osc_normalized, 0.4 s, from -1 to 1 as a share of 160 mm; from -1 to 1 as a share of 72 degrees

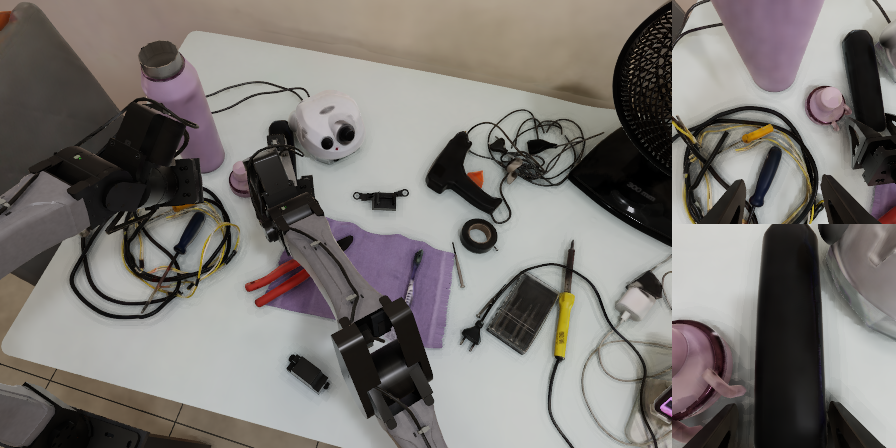R 508 143 14, 64 29 -72, 41 -91 0, 65. L 401 271 147, 55 17 -82, 35 -94 4, 57. Camera 83 -87 772, 45 13 -89, 28 -96 0

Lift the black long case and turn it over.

[-0.001, -0.001, 0.004, 0.000, 0.000, 0.000, -0.43, 0.000, 0.000, 0.000, 0.000, 0.000, 0.000, -0.26]
